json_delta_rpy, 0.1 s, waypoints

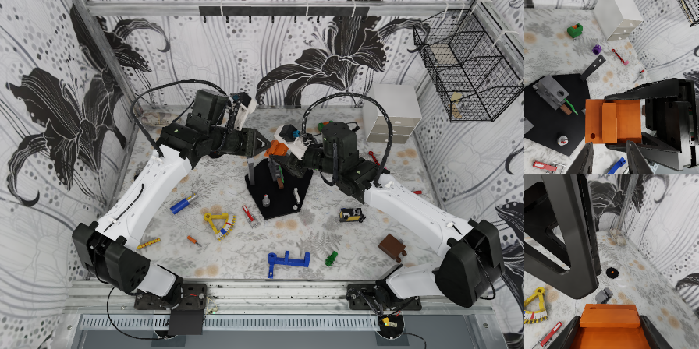R 327 0 284, 50 80 -34, 86 -46 21, 52. L 319 45 316, 33 -74 -59, -49 -67 56, 28. Camera -125 39 903, 52 1 -86, 0 -100 -1

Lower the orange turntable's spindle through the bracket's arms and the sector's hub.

{"right": {"position": {"x": 0.4, "y": -0.1, "z": 4.6}, "rotation": {"roll": 0.2, "pitch": -0.5, "yaw": 0.0}, "grip": 0.12}, "left": {"position": {"x": -1.4, "y": 0.4, "z": 3.0}, "rotation": {"roll": 0.5, "pitch": 0.3, "yaw": 0.1}, "grip": 0.32}}
